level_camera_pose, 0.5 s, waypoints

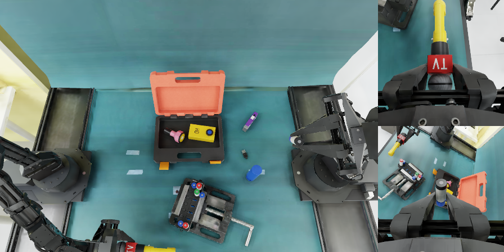R 218 463 183, -83 56 8, -21 -43 88, 15. L -194 812 -36, 66 75 -7, -6 -4 -100, 40. Camera 873, -2 91 42, 100 2 0
R555616296417556508479457588015 L452703241566575493494496400040

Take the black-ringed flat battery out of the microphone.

R555616296417556508479457588000 L451709243565576497494501400000
